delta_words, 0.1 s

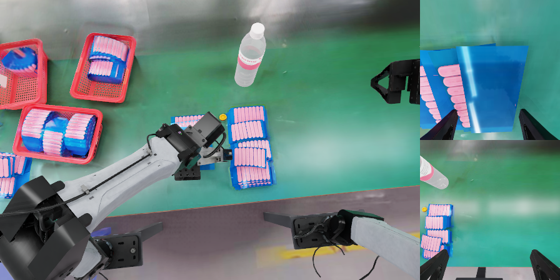R 353 395 218, -5 88 47, 100 0 9, 95. L -61 678 122, -3 99 11, 3 11 -99, 73. Camera 700, 0 97 26, 100 0 0

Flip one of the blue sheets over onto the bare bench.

L down 14 near 2 tipright 1 close 1
